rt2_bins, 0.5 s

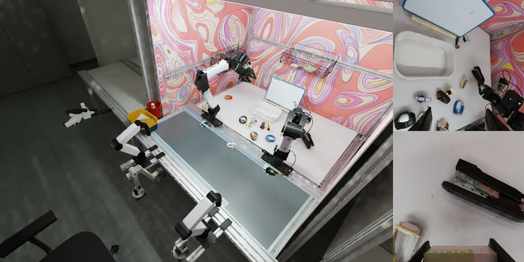R 291 -276 83, 61 -18 -77, -29 -96 -1, 57. L 273 172 332, 58 -57 -58, 3 -70 71, 53. Camera -926 -566 1037, 49 56 -67, 75 -66 0

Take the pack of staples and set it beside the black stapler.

0 127 126 107 130 127 131 103 128 128 128 128 128 128 97
